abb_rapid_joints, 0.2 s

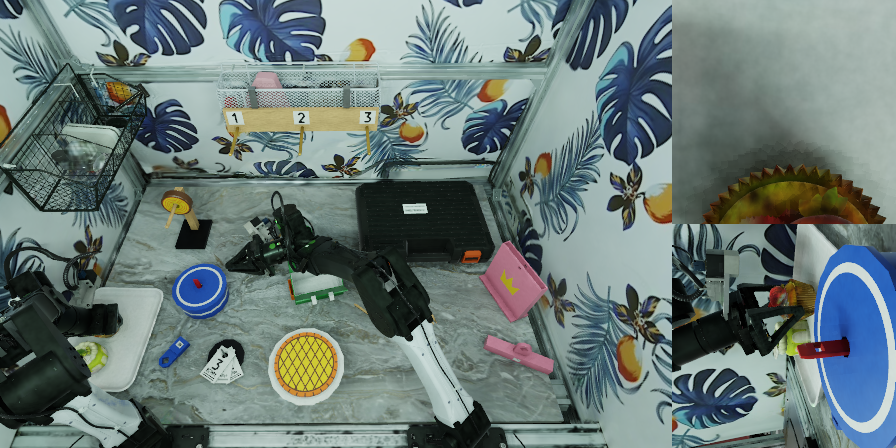R joints 40 139 103 9 -58 65, 366 188 123, -20 95 -22, 5 -22 -97, 12. L joints 50 92 51 -31 13 37, 258 504 43, 35 4 -94, 11 -99 0, 82. Camera -127 -58 898, 63 0 -78, -1 -100 0
T_ROB_R: MoveAbsJ [40.4,139.1,102.5,9.4,-58.2,64.8], vmax, fine, tool0;
T_ROB_R: g_MoveTo 12.3;
T_ROB_L: MoveAbsJ [50.2,92.1,50.8,-31.5,12.9,36.6], vmax, fine, tool0;
T_ROB_L: g_MoveTo 81.8;

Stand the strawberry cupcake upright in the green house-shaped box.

T_ROB_R: g_MoveTo 12.0;
T_ROB_L: MoveAbsJ [50.2,92.3,50.9,-31.8,12.9,36.7], vmax, fine, tool0;
T_ROB_L: g_MoveTo 76.7;
